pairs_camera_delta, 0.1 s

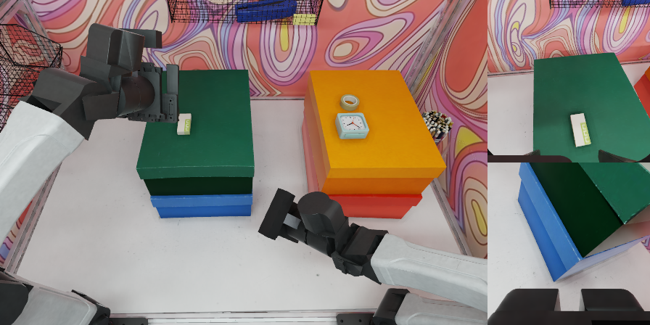R 82 125 742, -60 -20 77, 43 -89 11, 0. L -170 -102 629, 12 -28 95, 99 9 -10, 70. Camera 768, 1 -60 -80

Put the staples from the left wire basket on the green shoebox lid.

R: rotation rx=-0.1 ry=+0.0 rz=+0.0 | L: position x=+0 y=+2 z=+4 rotation rx=-0.1 ry=-0.7 rz=+0.7 grip=+1
